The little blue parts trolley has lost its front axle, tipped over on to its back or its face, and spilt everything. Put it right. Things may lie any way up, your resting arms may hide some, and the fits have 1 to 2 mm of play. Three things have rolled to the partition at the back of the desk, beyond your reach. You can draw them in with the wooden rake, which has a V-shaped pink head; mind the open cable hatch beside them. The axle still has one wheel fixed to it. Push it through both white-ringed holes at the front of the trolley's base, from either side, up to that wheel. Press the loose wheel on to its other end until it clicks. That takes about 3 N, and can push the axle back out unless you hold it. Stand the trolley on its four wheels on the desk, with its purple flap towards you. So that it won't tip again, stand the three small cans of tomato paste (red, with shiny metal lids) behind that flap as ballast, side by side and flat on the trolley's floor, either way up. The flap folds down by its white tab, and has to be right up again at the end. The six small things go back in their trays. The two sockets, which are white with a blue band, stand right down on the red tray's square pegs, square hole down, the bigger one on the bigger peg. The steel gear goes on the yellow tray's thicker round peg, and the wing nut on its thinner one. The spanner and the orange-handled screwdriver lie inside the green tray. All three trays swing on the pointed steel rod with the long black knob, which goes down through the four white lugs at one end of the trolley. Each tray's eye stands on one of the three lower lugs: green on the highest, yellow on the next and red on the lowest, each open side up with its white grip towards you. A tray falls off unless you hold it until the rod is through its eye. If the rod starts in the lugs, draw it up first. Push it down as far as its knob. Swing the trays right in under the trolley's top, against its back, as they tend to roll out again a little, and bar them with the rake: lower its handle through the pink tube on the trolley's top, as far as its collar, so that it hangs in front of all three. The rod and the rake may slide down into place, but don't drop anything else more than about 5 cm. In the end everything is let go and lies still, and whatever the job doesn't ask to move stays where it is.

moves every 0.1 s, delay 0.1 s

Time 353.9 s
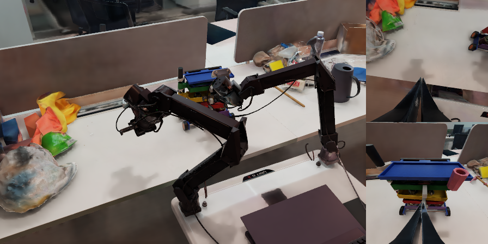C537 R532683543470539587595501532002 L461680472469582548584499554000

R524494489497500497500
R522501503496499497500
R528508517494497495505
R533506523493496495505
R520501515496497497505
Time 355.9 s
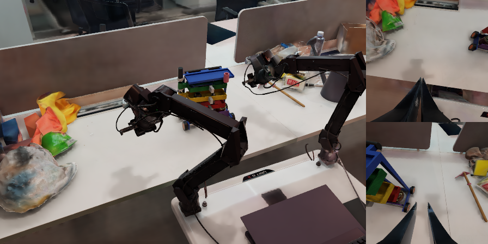C537 R575688574468566568589497545022 L461680472469582548584499554000

R515508516496496497500
R514507516496495497505
R517507521495495497505
R525509528495496497500
R515508516496496498500
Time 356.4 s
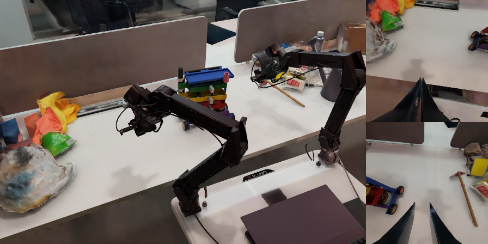C537 R586691586468572562587497548027 L461680472469582548584499554000

R513508515496496498505
R516508520495495498505
R524510527494496497500
R516508517496497497500
R513508515496496498505
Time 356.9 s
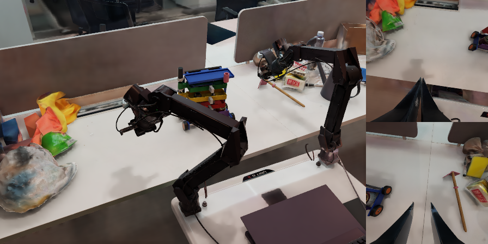C537 R595694596469576557586496551031 L461680472469582548584499554000

R515509520495495498505
R523512527494496497500
R516509516495497498500
R513509515495496498500
R515509520495495498500
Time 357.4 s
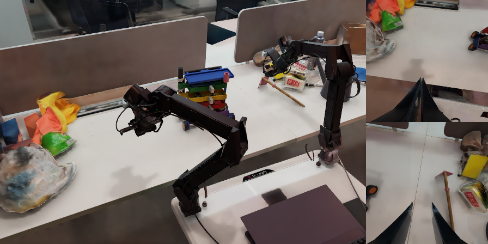C537 R602697606469581551583497556036 L461680472469582548584499554000

R521513526494495498500
R516511515495497498500
R512510514495496498500
R514511520494496498500
R517514523493496498500
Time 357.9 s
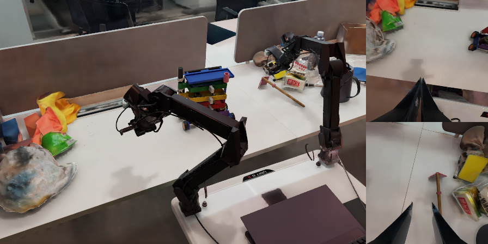C537 R609701617470585544580497560036 L461680472469582548584499554000

R516513514494497499500
R508512509495496499500
R504511509495496500500
R503513509495497500500
R503512505495498500500
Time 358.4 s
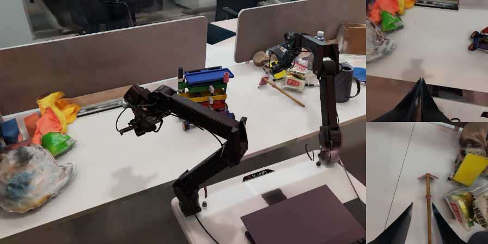C537 R615707625472588538578498563036 L461680472469582548584499554000

R504509504496498500500
R503507503497498500500
R502507503497498500500
R501507503497499500500
R502507502497499500500
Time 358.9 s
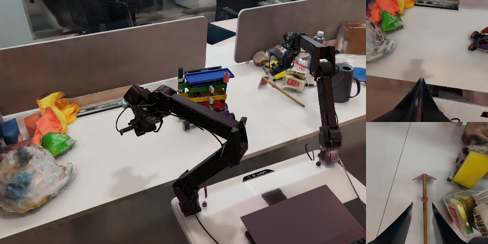C537 R617709629473590535577499564036 L461680472469582548584499554000

R503507501497499500500
R502505500
R501503498
R500502497
R499502497
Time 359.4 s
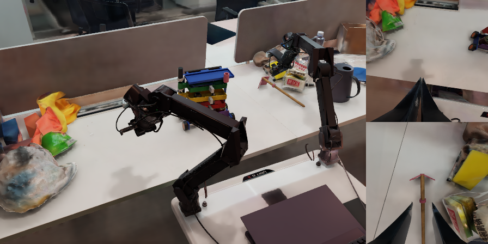C537 R617711629473590533577499564036 L461680472469582548584499554000

R499502498
R500502498
R499501498
R499501498
hold
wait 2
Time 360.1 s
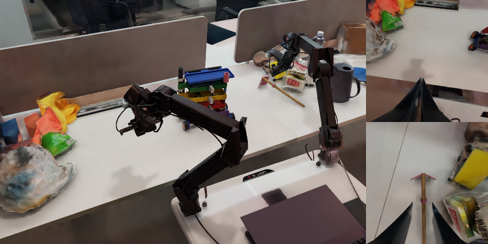C537 R617711629472591532576500565036 L461680472469582548584499554000

hold
R497512504
R495521508
R494520508
R495517507
R494513507
R495514507
